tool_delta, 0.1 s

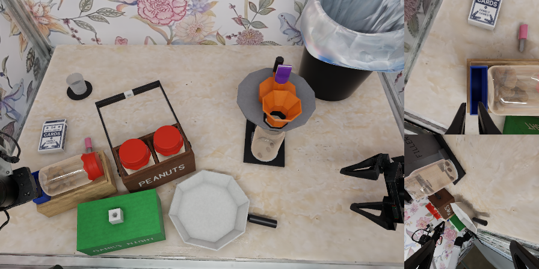R 306 589 206, -73 62 29, 35 70 -62, 92. L -401 589 214, -17 90 39, 93 1 37, 17. Camera 710, -2 86 51, 100 2 0

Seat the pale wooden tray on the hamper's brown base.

R500500500500500500501 L500500506500500500499
